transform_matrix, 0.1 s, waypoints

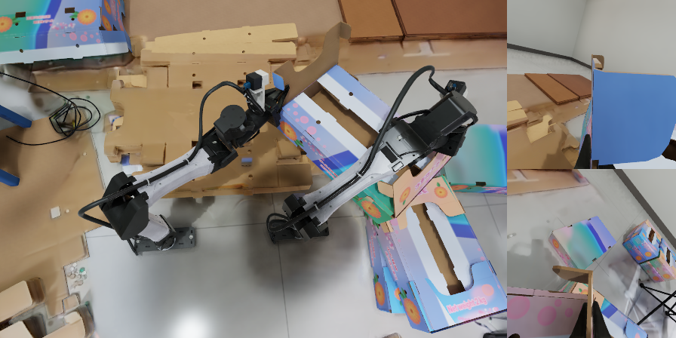R 128 -530 436, 26 -83 -49, -65 -52 55, 3. L 303 -166 400, 64 -75 14, -75 -58 32, 3. Camera -151 -29 1017, 36 -6 -93, -8 -100 3
right matrix: 0.710 -0.655 0.259 0.128 -0.177 -0.522 -0.834 -0.530 0.681 0.546 -0.487 0.436; gripper: 0.003
left matrix: 0.155 -0.750 0.643 0.303 0.312 -0.580 -0.752 -0.166 0.937 0.318 0.144 0.400; gripper: 0.003

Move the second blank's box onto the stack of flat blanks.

right matrix: 0.723 -0.631 0.282 0.160 -0.182 -0.567 -0.803 -0.508 0.667 0.529 -0.525 0.421; gripper: 0.000
left matrix: 0.160 -0.721 0.674 0.311 0.291 -0.618 -0.730 -0.132 0.943 0.313 0.111 0.385; gripper: 0.000
